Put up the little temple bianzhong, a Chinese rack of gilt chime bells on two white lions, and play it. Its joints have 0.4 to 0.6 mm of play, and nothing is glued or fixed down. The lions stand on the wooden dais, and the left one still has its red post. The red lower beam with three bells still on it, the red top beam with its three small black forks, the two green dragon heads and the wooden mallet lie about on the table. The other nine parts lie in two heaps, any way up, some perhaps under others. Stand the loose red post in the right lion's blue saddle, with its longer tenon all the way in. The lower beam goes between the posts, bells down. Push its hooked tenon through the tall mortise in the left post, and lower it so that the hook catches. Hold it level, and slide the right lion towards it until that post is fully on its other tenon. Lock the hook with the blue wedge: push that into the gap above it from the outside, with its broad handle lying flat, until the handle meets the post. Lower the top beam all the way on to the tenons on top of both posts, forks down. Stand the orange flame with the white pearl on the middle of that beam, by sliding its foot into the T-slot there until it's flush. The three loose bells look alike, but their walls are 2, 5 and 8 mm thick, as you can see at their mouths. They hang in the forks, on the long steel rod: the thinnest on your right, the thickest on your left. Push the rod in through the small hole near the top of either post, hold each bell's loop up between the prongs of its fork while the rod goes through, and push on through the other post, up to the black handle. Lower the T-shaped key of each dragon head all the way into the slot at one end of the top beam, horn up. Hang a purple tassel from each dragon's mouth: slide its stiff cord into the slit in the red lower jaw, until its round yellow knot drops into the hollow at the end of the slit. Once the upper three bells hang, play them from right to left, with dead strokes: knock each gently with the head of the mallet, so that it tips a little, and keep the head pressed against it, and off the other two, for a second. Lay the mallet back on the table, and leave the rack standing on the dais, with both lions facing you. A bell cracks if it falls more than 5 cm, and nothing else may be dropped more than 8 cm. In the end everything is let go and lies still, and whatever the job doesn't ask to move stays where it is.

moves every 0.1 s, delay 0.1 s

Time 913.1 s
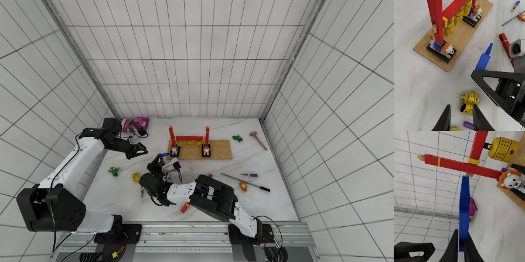C551 R446660346494505600518598496007 L431652343563573526554483417029

R482497537502504507494 L476496506511492489500
R485497539502504507494 L474496504512491489500
R488498540502504508494 L473497502513491490500
R491500538501504507494 L475497501513492491500
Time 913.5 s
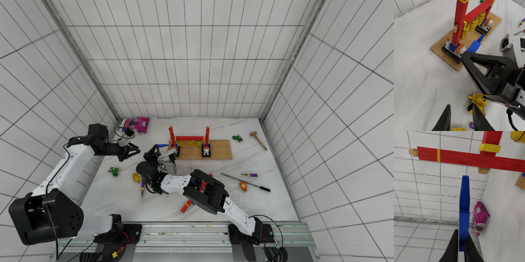C551 R441657359500501600507600499007 L421652343565564540563484424029

R494504530501503505494 L472496499515491491500
R496507523500501503494 L468496497517490490500
R497509512 L476496497514493492500
R498510511 L476495494516493493500
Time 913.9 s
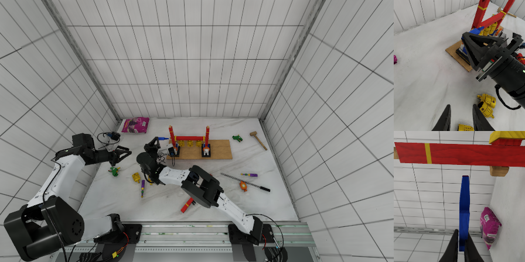C551 R441656368504499600502600501007 L409652342563553556572485433029

R499511513499499500494 L474495491518492494500
R499510511 L480497491515493495500
R500512512 L480496490516493496500
R501512511 L482495490516494497500
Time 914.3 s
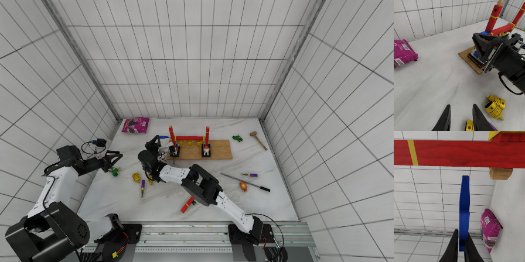C551 R441658372505499600501600501007 L400652338559540570579491439029

R500512511 L482498487514494497500
R499510508 L487497492511496498500
R498508504 L492497493510498499500
R497507501 L495499492510498499500
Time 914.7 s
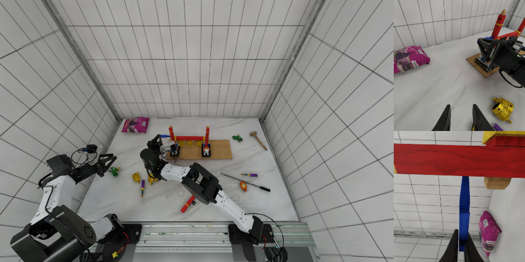C551 R442659375505499600502600501007 L395651336555533577583494444029

R496506500 L494501490509497499500
R497506500 L495500492508498500500
R497506500 L496499494507499500500
R497506500 L496500494506499499500
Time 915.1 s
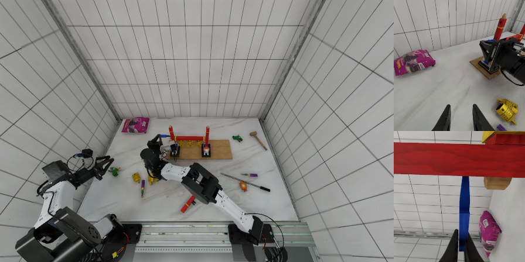C551 R442660375504499600501600500007 L392651333551526582585497448029

R498505500 L497502493506498499500
R499503500 L497502493506498500500
R499500499 L499502495505499500500
L500500497504500500500
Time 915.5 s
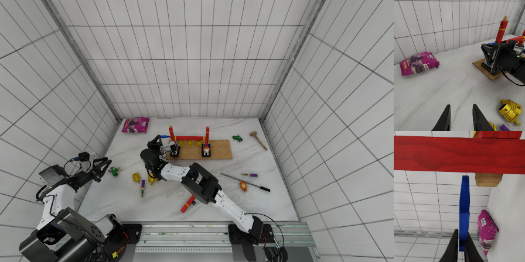C551 R441661375503500600502600500007 L390651331549523584587500450029

L502502499
L503502499
L503503499
L503503498
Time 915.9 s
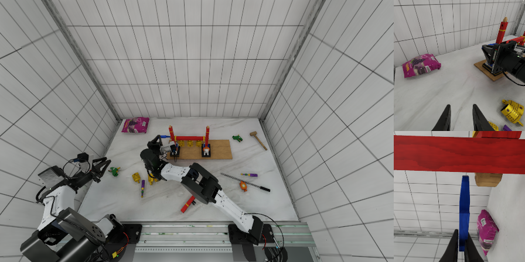C551 R441661375503500600502600500007 L390651331549522585587501450029

L502502499
hold
hold
hold
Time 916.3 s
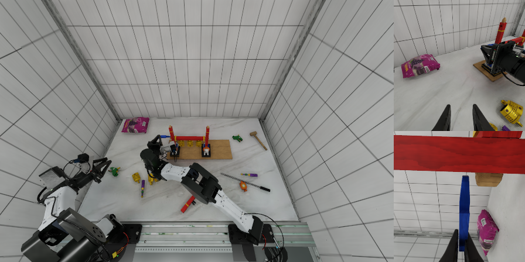C551 R441661375503500600502600500007 L391652331549521585586500450029

hold
R501500500500500501494
R502500499500499502494
R502500499
R502500499
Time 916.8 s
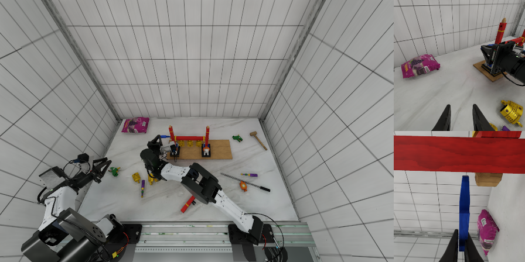C551 R441661375503500600501600500007 L391652331549521585586500450029

R503500499
R504500499
R504498499
R504496499
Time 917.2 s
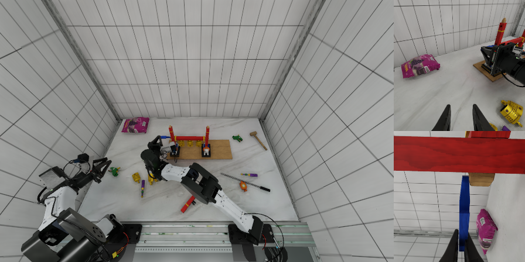C551 R441662374502500600500600500007 L391652331549521585586500450029

R505496499
R506497499
R506497500
R506497500
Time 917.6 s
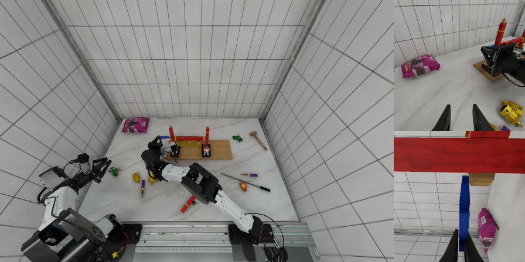C551 R441662374501500600500600500007 L391652331549521585586500450029

R507497500
R508497500
R508497501
R509497501
